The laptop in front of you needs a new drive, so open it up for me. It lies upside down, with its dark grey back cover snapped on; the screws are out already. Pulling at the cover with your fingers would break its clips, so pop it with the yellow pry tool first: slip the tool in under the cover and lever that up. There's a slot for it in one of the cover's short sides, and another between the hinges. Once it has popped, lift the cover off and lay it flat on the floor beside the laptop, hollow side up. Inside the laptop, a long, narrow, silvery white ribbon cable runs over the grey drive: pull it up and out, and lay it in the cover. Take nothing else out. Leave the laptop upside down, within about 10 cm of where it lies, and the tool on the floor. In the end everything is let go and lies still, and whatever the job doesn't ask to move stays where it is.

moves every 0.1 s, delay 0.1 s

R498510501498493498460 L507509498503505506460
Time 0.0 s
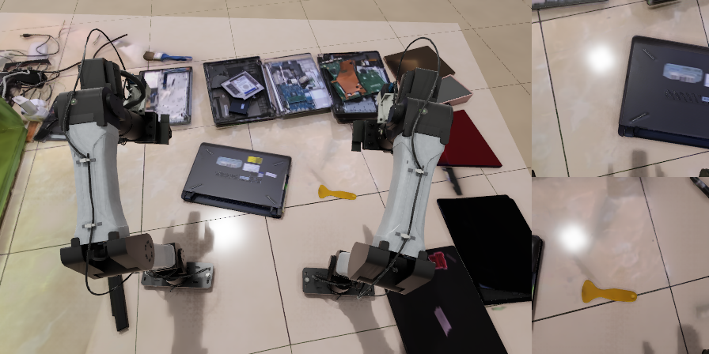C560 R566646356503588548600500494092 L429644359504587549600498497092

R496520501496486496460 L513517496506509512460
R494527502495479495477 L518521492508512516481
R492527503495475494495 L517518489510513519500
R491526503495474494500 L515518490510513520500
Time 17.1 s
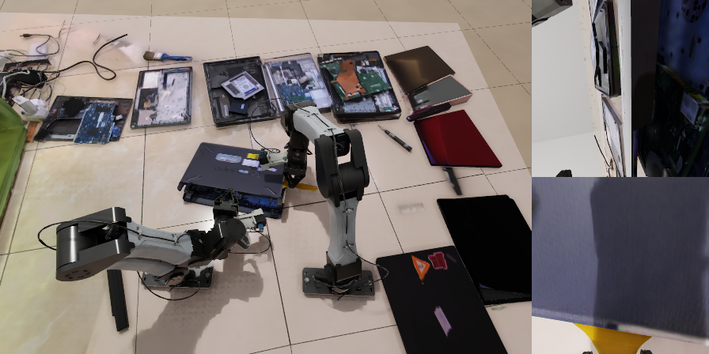C560 R520707358492592463513538592027 L473700345508526596494596474052

hold
hold
hold
hold
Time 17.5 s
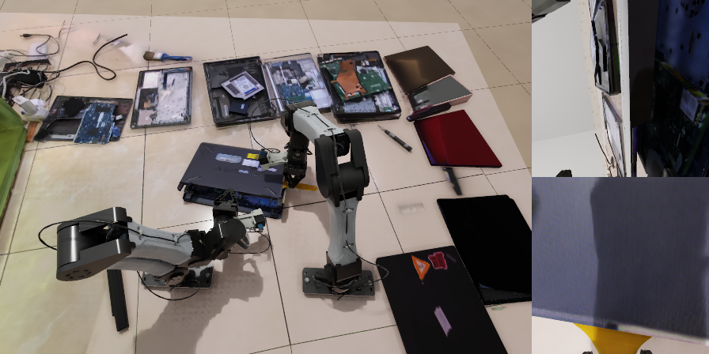C560 R520708358492592463513538592026 L473700345507526596494596475052

L500505509501500499490
L501508517502500497490
L499513515499501502495
L499516514497503507491
L503509515498503503491
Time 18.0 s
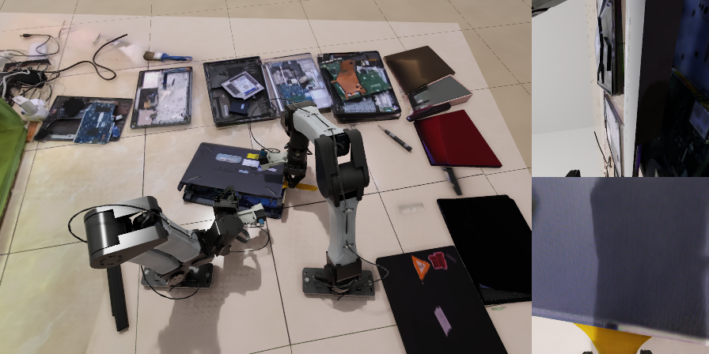C560 R520708358492592463513538592026 L473701349506522597499598478040

L504509515497503503500
L506506513497504502500
L508501513499504500493
L510499513500503499493
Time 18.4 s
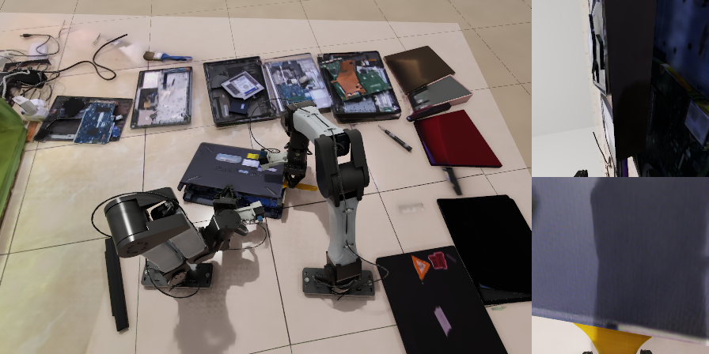C560 R520707358492592463513538592026 L471704353506524597496597476032

L510500514500503499500
L510498514500503498500
L510498512500503498500
L510497511501503497500
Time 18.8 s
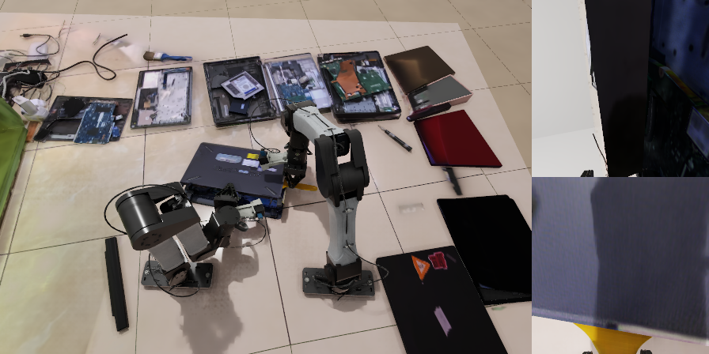C560 R520707358492592463513538591026 L471705355506525597494597475028

L510496510501502497472
L509496508500502498472
L508495507500502498492
L508499505
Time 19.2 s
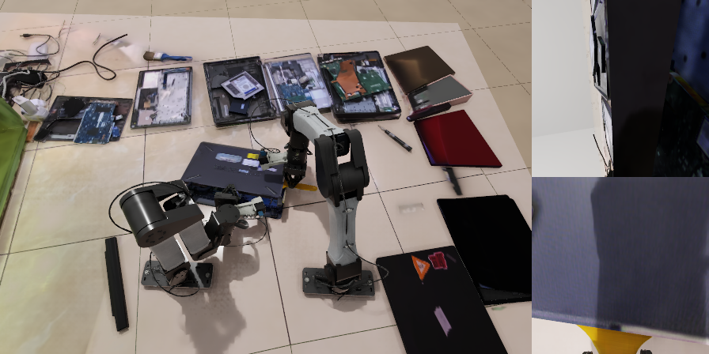C560 R520708358492592462514538591026 L472704356506524597496597477002

L507499506
L507499506
L507500505
L507501504
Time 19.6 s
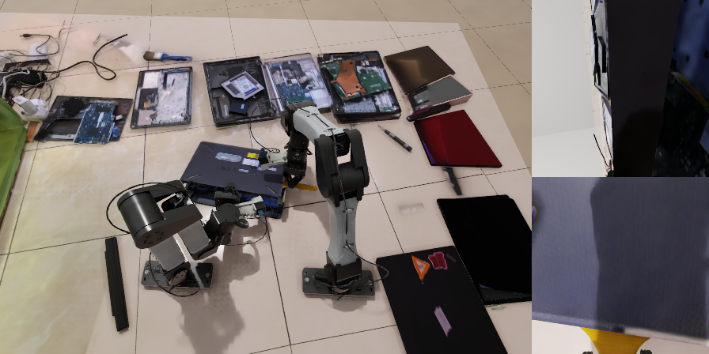C560 R520707358492592462514538591026 L472704357506524597496597477002

L507501504
L507501504
L507501504
L507501504
L508501504
L507501504
R506500501505499500490 L507501504
R510500502509499499490 L507501504
R517499500510499498490 L507501504
R524495498510500497490 L507501504
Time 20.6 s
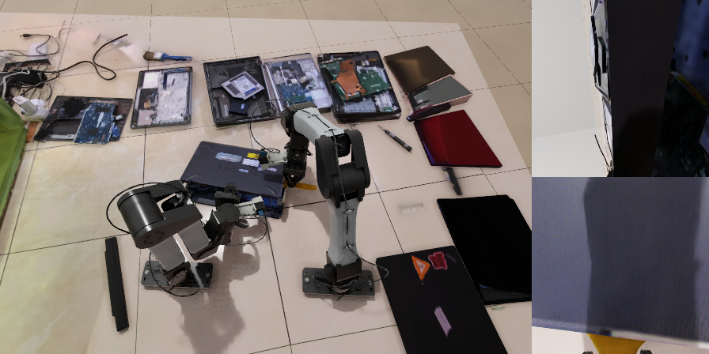C560 R520709359491594467513534593026 L472704357506524597495597477002

R531496499507500498490 L507501503
R536497499504499498490 L507501502
R541499494504504498490 L507501502
R544500489505508498490 L507501502
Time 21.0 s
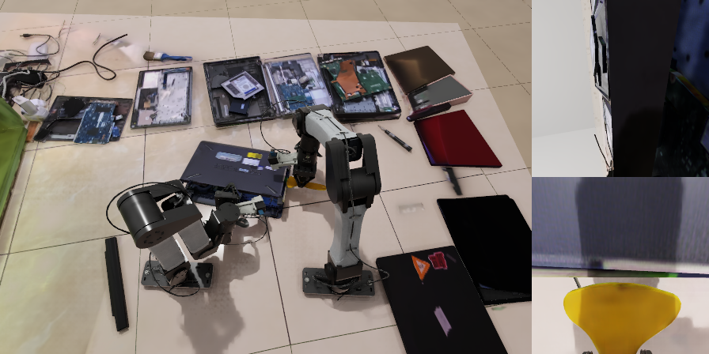C560 R529708360492596473516528595026 L472704357506524597495597477002

R543498486505510498490 L506501502
R543497485505512498490 L506493503
R543499484505513498490 L506486505
R540500484505512498490 L506481505501502497498
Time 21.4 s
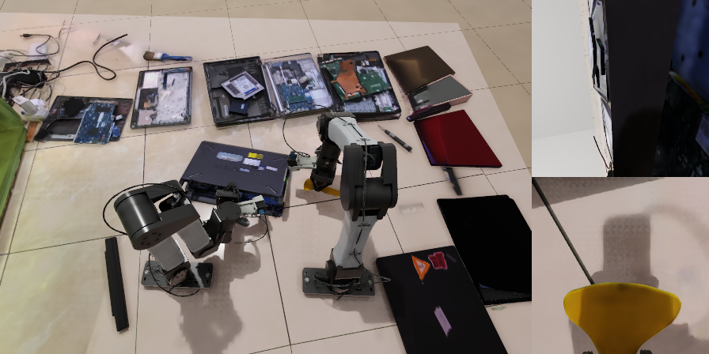C560 R543708356490597478530524592026 L473704358506525597495597475002

R534501482505514497490 L506476506502502497498
R528502479505517496490 L506470507503501497498
R518502476504520495490 L506460509504501496498
R510501475503523495490 L506452511505500495498
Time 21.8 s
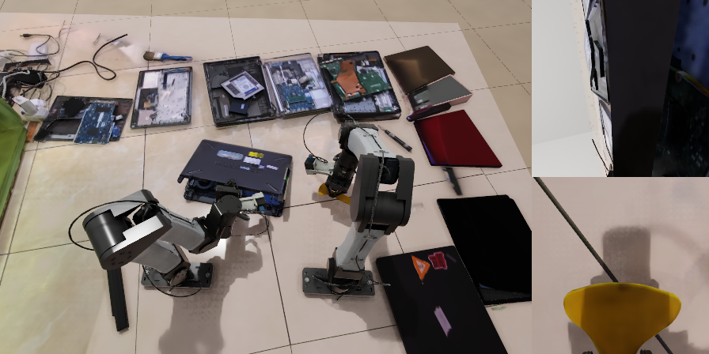C560 R553709351489598485545518588026 L473701359507530595492595471002

R501502475502525495490 L506444514507499494498
R496503475502527495490 L504438516508498493498
R491503475502528495490 L503437516508497494498
R487503474502528495490 L502437516508497494498
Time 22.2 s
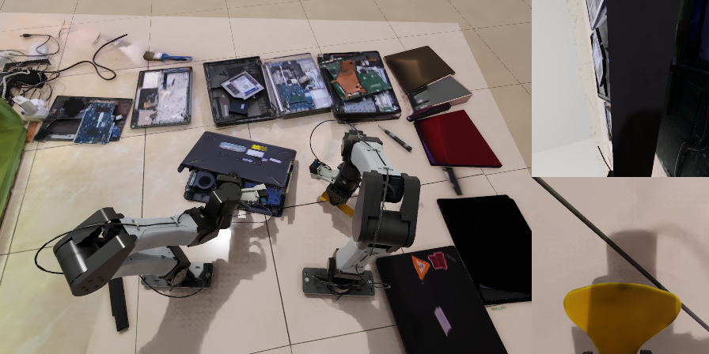C560 R553709344491599490564513576026 L475690362509532594490595469002

R484503475502528495490 L501450512508497494498
R483504475501529495490 L499463508508497494498
R484505475501530494490 L498475504507497496498
R484506475502531494490 L497479503506497497498
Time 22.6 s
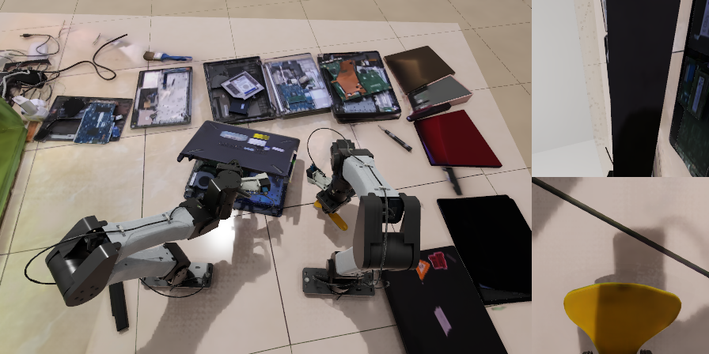C560 R547709337493600494580509559026 L477681364511530595492595470002

R485508475502532494490 L496478503506496496498
R486510476502532494490 L496478503506496496498
R493509483501525495490 L497480503506496496498
R496512486501522496490 L496486503505496497498
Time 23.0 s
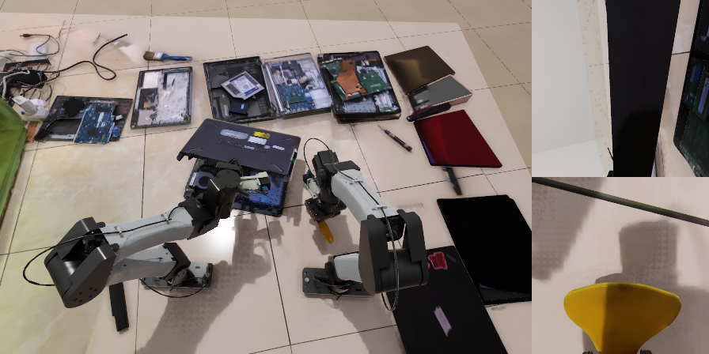C560 R540711330497600496593505538026 L477679365511528595493596472002

R498515488502518496490 L497492502503497499498
R497516486501516496490 L498496501
R500515489501512497490 L500497500
R503514494502508497490
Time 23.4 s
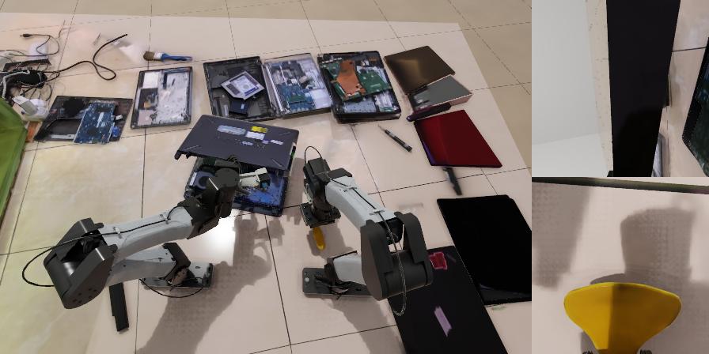C560 R537714327498600497597502523026 L476677365508525596495597475002

R505513495501505498490
R505513495500503498490
R505514494500502498490
R505515494499502497490
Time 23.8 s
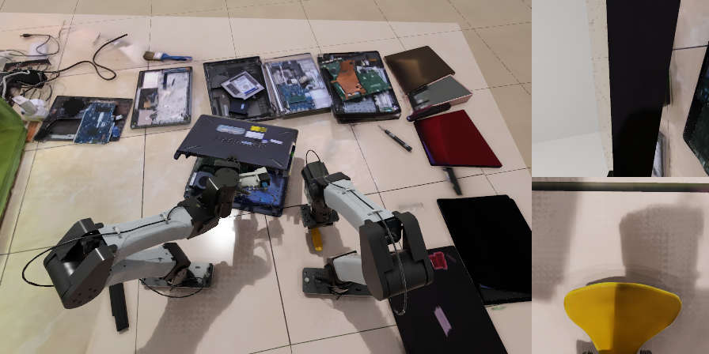C560 R537717328498600499598502519026 L476676365508525597495597475002

R505513493499502497490
R505510493499502497490
R505508493
R505507494
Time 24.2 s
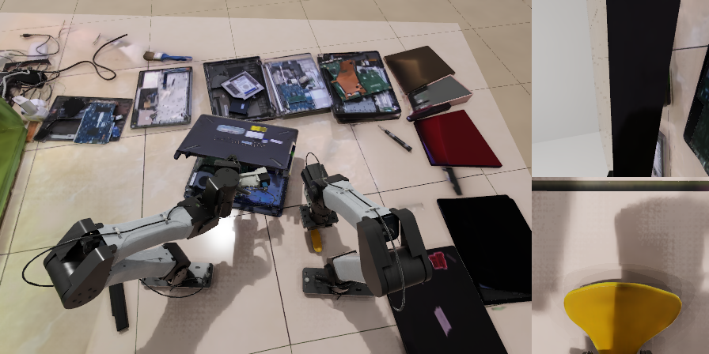C560 R537719328499600499598502518026 L476676365508525597496597475002

R505506494
R505506494
R504504495
R502502498
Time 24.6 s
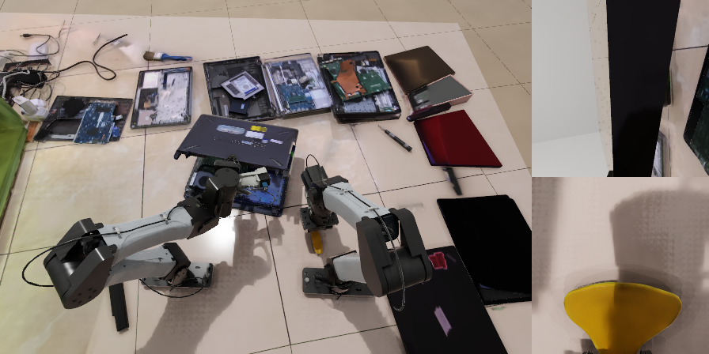C560 R538720326500600498598500518026 L476676365508525597496597475002

hold
hold
hold
R500500500500500501524 L509496501496499493498
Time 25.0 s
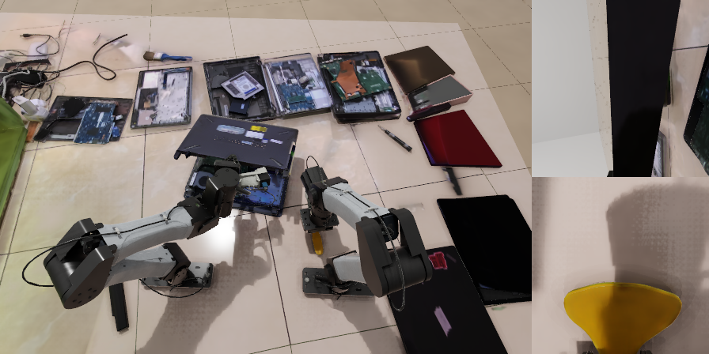C560 R538721326501600498599499517026 L476676365508525597496597475002

R500500500500500501524 L518492502492497486498
R500500500500500501520 L525487502489495479498
L528488502488493476498
R500488500 L527487502487492474498
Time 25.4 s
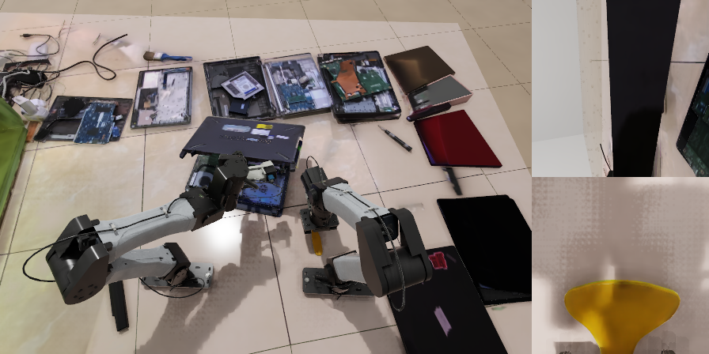C560 R538721326501600498599499517049 L481671366509533594505594467002

R500477500 L526486502487492473498
R509467500501500501480 L527483502487492472498
R517461506504501502480 L529482502486494473498
R526466504505501502490 L528485501486495475498
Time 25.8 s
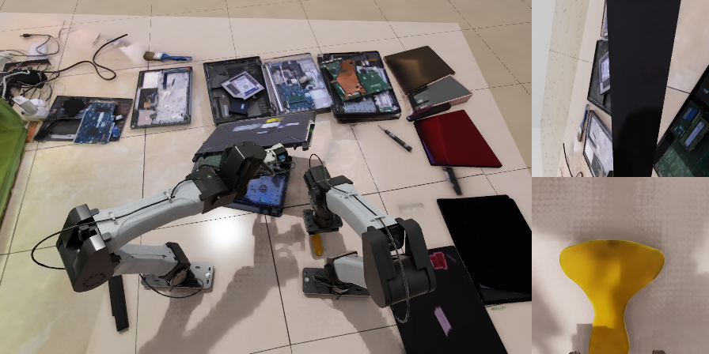C560 R541715323502600495599499515035 L489663367511543589528585455002

R531472502504499502500 L526488501487496477498
R532477500503497501500 L524492500488497480498
R533477499503496501500 L523494499488497482498
R534476499503495501500 L522495499487497483498
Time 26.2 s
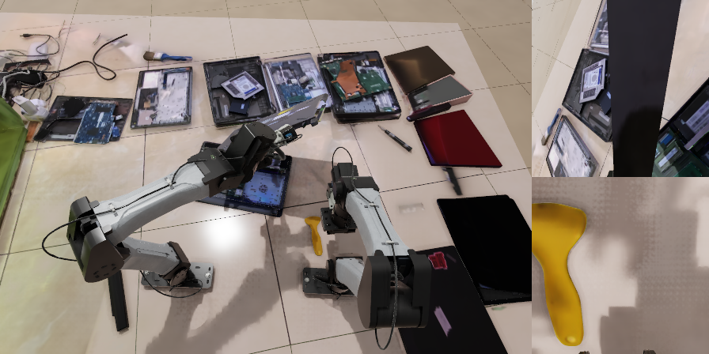C560 R552708320500600496600500508030 L496655367517550585547572448002

R533477499503495500500 L521495499487498484498
R534477499503494500500 L522496500487498484498
R537476497503494500500 L521497500487498484498
R536477497503494500500 L520500500487498485498
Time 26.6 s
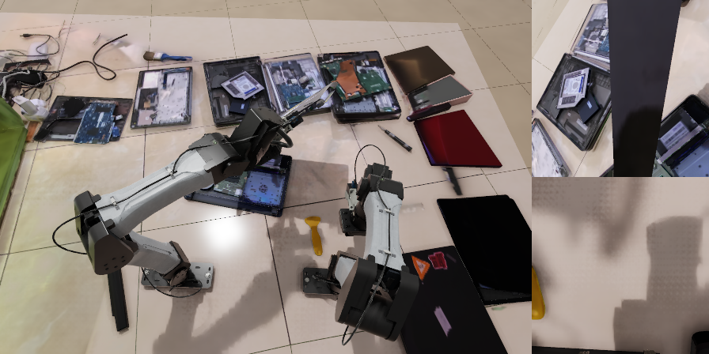C560 R563702317499600497600501504030 L502648367525555579558557442002

R536477496502493500500 L520502500486499486498
R537477495501493500500 L520503500485499486498
R537478495501493500500 L519504501485498486498
R538478495501493499500 L518506501485498486498
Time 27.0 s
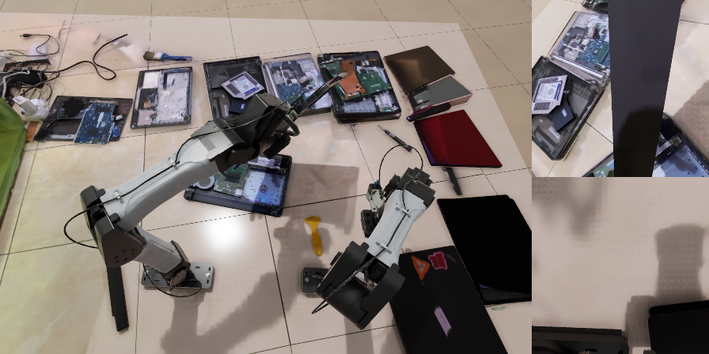C560 R575697313499600498600501501030 L508644366533559573565542437002

R539478493501494500500 L518507501485498486498
R537479493501495500500 L517509501485499486498
R525485496501494500500 L520513501483499485498
R512490500501494500500 L522516501480499483498
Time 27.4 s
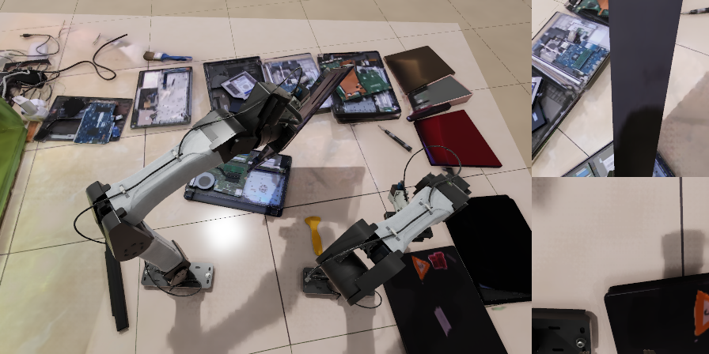C560 R587691310499600499600501501030 L513641367542561567571524434002

R505493501500495500500 L525524500478500482498
R504493502500497500500 L525530499477500481498
R504494502 L527533498476500481498
R504494502 L527538497475500482498
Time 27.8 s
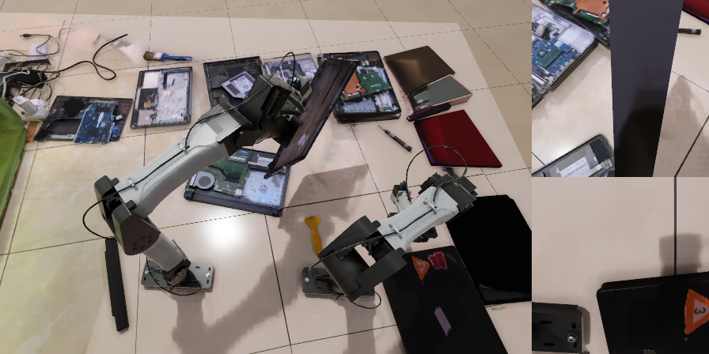C560 R588691310499600499600501504030 L519642368553562558574500433002

R503495502 L526546496472501484498
R502497501 L525551496471501485498
L525553495470501485498
L525553494470501485498
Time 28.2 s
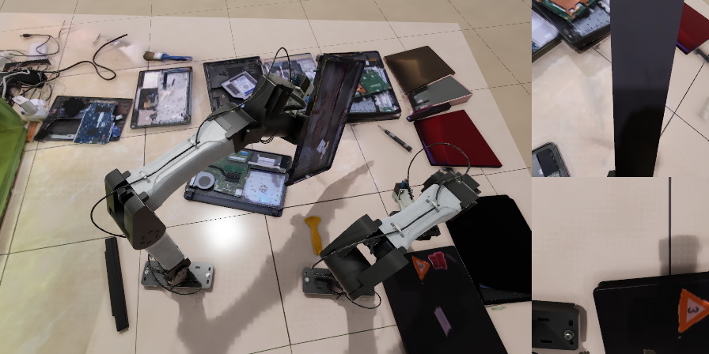C560 R589689310500600499600500506030 L527647369565559547571473436002

L525555493470501485498
L524557492469501485498
L524562491469501486498
L523565491468501487498
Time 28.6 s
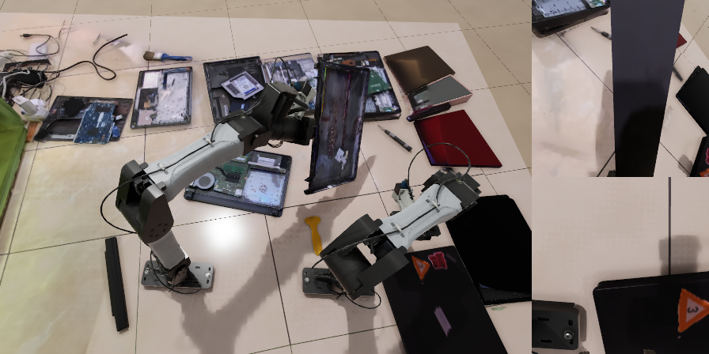C560 R589689310500600499600500506030 L535654370576554536564447444002

L522568490468501488498
L521569490467500488498
L513559489473501493498
L512559488473501494498
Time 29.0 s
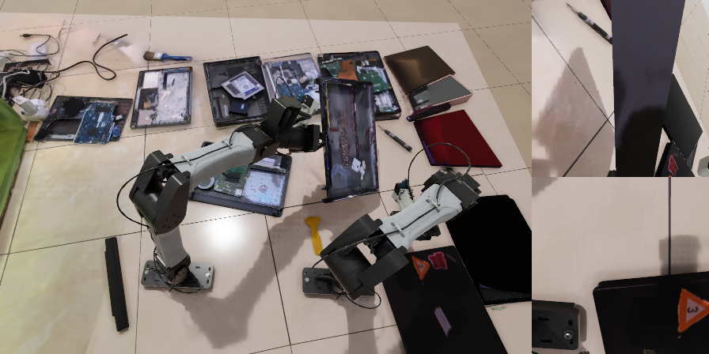C560 R589689310500600499600501506030 L543666370585547526553427458002

L514559489474500492498
L512556489476500494498
L511565486474501496498
L513567487474501494498
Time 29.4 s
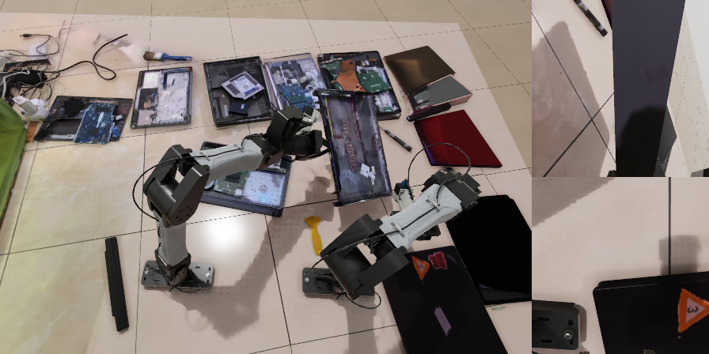C560 R589689310500600499600501506030 L549675371589540522545416471002

L512562487476501495498
L512567484474501496498
L514567483474501495498
L514565482475501495498
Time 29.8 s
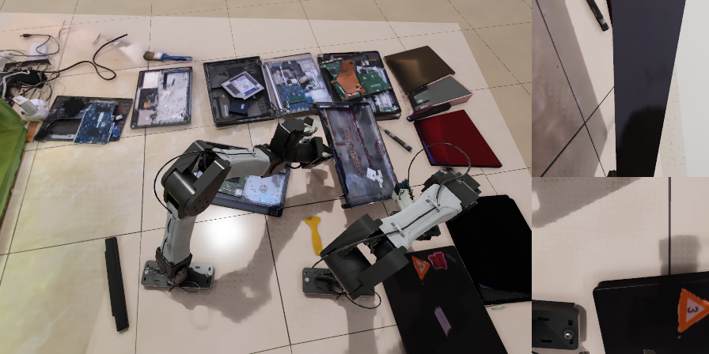C560 R589689310500600499600501506030 L554685373593531519535408484002

L510565481476502498498
L506560481479502500498
L504552482482502500498
L502546483484502501498
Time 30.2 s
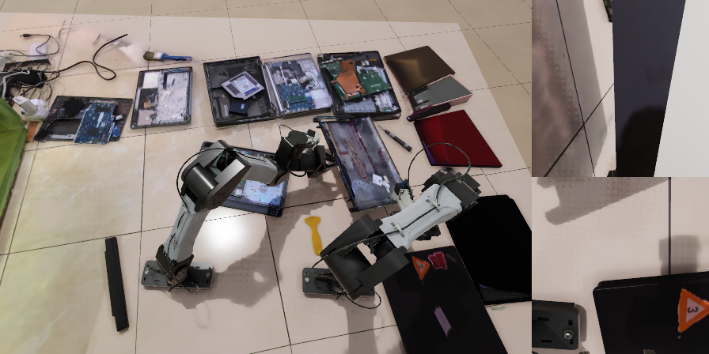C560 R589689310500600499600501506030 L559696373595526517527404497002

L501543483486503502498
L499541483488503503498
L498538483491504504498
L498536483492504504498
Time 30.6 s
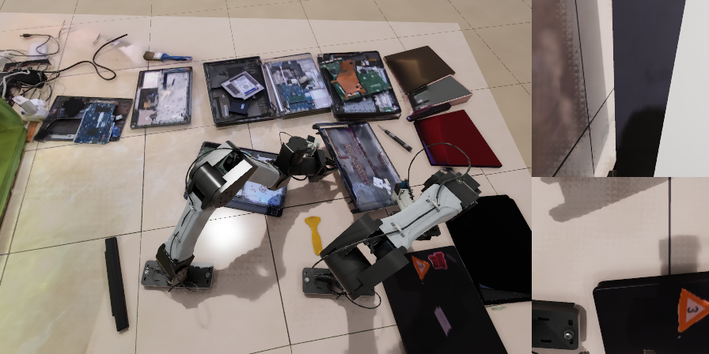C560 R589689310500600499600501506030 L560701372595525517525403504002

L497536483493504504498
L497537483493504504498
L497536483493504504498
L497534483492504505498
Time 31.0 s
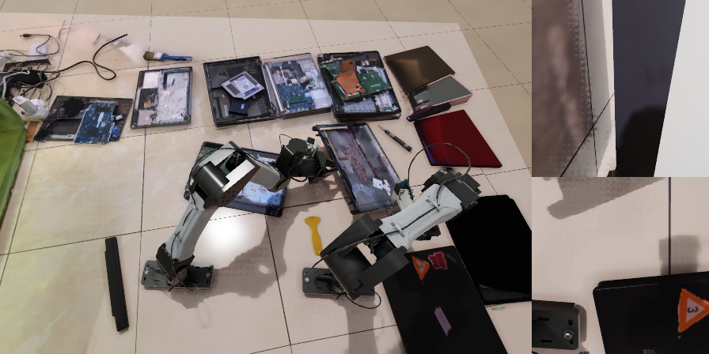C560 R589689310500600499600501506030 L560703373595525517524403504002

L496531483492504505498
L496529483493504504498
L496529483493504504498
L496529482493504505498
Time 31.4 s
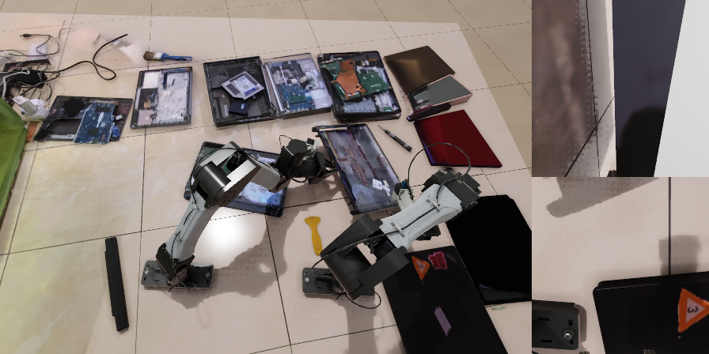C560 R589689310500600499600501506030 L560704372595525516524403505002

L497526484494504504498
L498517489496503503498
L498508495497501502498
L498507496
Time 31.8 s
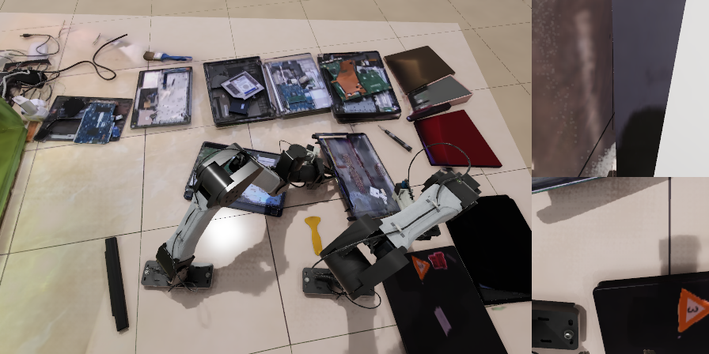C560 R589689310500600499600501506030 L559710369595528513527404507002

L498506496
L498506496
L498506496
L498506496
L499505497
L498505497
L499504497
L499504497
L499504497
L499503498
L499503498
L500503498
L500503499
L500502499
L500502499
L500502499
L499503499499500500514
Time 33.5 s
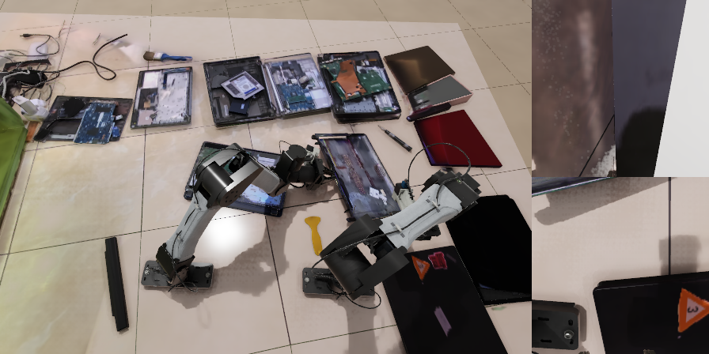C560 R589689310500600499600501506030 L559710369595528513527404507002

L499503499499500500508
L499501502501500502508
L502489512507499501500
L501491513507499505506
